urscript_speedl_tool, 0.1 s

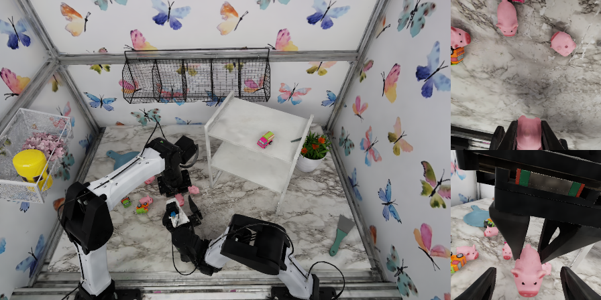R -158 773 397, -29 7 95, 93 -20 30, 68. L -168 763 426, -1 100 1, 95 0 32, 22. Camera 893, 0 77 63, 100 0 0

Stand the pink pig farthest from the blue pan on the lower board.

speedl(in_tool([-0.001, 0.003, 0.001, 0.00, 0.00, 0.00]), a=5) # right
rq_move(56) # right
speedl(in_tool([0.000, 0.000, 0.000, 0.00, 0.00, 0.00]), a=5) # left
rq_move(201) # left
